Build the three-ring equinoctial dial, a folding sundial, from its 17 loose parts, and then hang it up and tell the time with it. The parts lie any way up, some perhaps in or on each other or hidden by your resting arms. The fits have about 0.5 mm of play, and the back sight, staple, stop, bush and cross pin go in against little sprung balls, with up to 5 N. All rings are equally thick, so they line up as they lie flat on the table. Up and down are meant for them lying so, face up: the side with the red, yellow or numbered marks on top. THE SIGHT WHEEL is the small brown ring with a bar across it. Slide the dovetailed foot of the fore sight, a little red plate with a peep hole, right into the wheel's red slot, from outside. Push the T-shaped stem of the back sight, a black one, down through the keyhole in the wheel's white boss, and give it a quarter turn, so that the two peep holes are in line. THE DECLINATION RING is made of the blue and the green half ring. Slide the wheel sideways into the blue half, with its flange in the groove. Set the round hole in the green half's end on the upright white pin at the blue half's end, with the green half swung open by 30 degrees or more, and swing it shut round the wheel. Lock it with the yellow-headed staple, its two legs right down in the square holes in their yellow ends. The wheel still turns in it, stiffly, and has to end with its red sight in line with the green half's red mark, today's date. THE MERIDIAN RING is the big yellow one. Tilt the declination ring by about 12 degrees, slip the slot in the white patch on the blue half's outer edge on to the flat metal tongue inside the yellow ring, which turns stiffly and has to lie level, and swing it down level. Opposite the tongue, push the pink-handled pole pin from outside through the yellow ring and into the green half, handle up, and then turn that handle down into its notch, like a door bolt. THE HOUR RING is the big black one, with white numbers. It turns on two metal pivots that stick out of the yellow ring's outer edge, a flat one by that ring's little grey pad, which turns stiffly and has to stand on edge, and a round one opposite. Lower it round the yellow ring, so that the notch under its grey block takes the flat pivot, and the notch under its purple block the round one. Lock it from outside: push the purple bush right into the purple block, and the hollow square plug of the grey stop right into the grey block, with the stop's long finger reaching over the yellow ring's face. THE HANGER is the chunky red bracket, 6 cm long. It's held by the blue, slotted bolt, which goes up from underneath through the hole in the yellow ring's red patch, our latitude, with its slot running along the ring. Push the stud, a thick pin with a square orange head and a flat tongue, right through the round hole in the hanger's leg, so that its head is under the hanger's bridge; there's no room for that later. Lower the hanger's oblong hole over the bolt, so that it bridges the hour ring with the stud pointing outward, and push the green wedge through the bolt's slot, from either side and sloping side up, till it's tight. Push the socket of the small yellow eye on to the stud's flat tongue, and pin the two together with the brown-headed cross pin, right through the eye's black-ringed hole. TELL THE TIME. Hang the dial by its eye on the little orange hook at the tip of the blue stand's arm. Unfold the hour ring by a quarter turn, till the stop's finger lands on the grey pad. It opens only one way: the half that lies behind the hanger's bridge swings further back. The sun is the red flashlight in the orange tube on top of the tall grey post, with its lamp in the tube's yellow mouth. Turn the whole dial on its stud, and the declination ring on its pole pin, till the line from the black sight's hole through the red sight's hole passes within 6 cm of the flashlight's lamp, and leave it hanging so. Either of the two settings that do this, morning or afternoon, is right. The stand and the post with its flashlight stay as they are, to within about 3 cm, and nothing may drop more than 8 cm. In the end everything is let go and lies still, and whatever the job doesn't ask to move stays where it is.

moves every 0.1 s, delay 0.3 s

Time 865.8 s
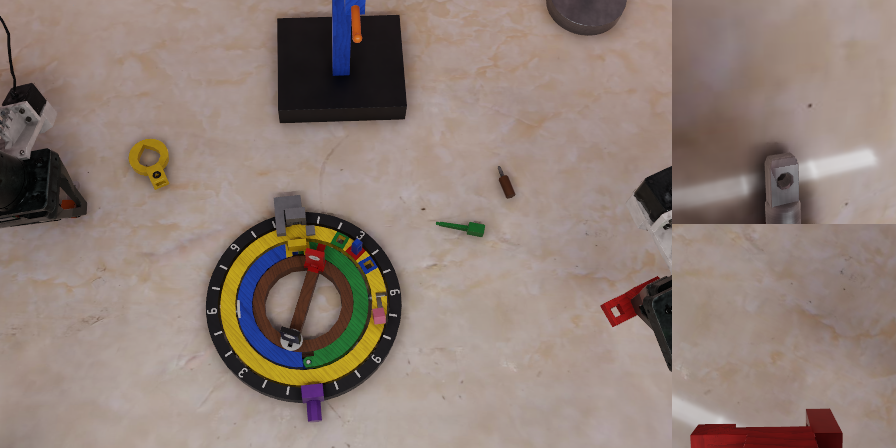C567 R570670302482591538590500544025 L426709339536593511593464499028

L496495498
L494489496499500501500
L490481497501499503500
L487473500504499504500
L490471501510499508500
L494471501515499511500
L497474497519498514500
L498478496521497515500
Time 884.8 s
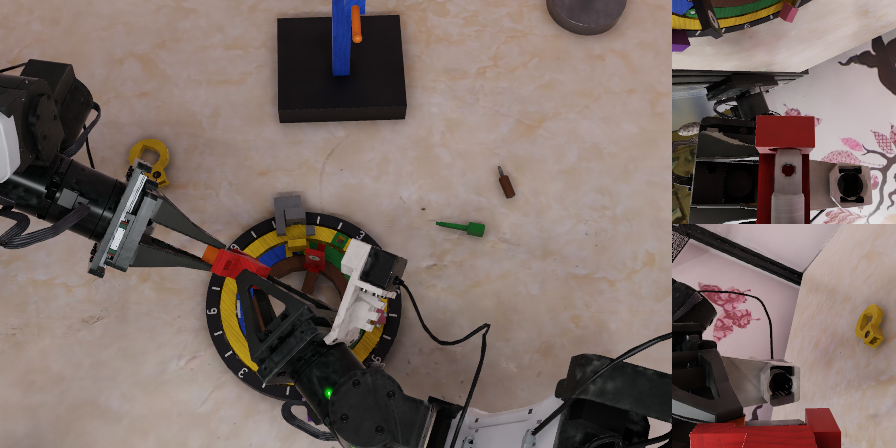C567 R481675308438508578538590521025 L474670312587543475541464584014

R498496500 L498503500
R498495500 L498503500
R498495500 L498503500
R498496500 L498503500
R498496500 L498503500
R498496500 L498502499
R498496500 L498502499
R498496500 L499502499
R498496500 L499501499501501503490
R498496500 L499501499501501503490
R498496500 L499501499501501503490
R498496500 L499502499501501503490
R498496500 L499502499501501503490
R498496500 L499502499501501503490
R498496500 L499502499502501503490
R498496500 L499502499502501503490
R498496500 L499502499502501503490
R498496500 L499502499502501503490
R498496500 L498502499502502503490
R498496500 L499502499502502503490
R498496500 L499502499502502503490
R498496500 L498502499502501503490
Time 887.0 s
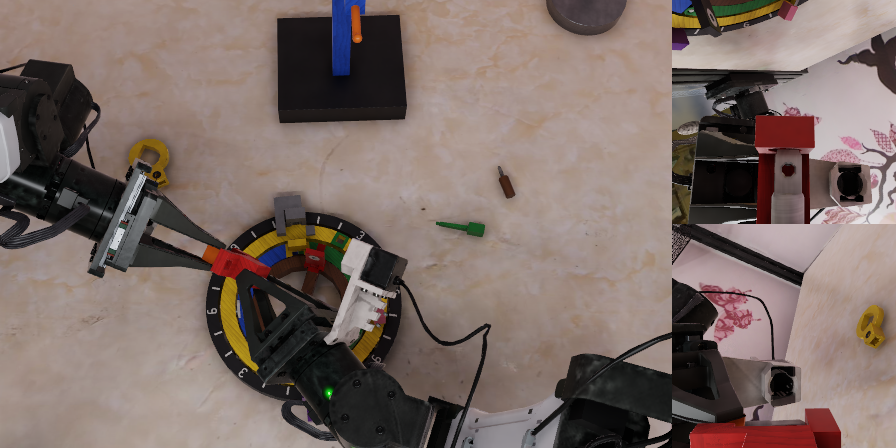C567 R481675308438507578537590521025 L474670312587542475541464584014

R498496500 L497500499502501503490
R498496500 L495498499501501503490
R498496500 L494497499502501503490
R498496500 L494496499502501503490
R498497500 L494496499502501503490
R498497500 L494496500502501503490
R499497500 L495497500502501503490
R499498501 L495498500502501503490
L495498500502501503490
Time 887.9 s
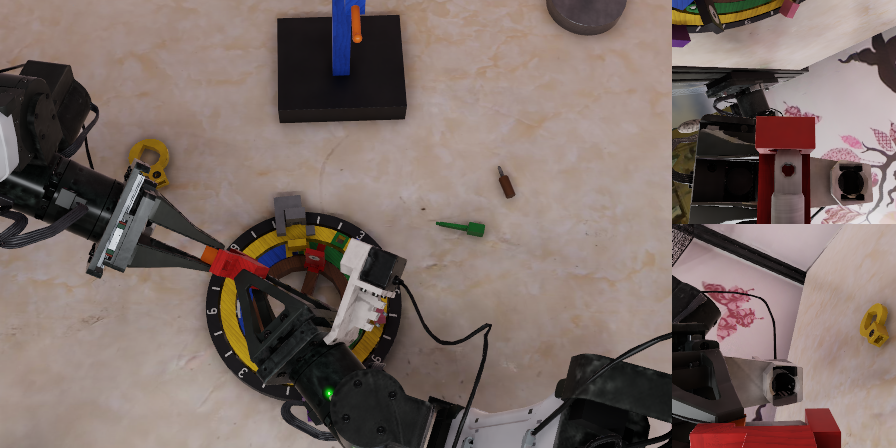C567 R481674308437507577536591522025 L474670311587542475541465584014

L495498501503501503490
L495498501503501503490
L495499501503501503490
L495499501503501503490
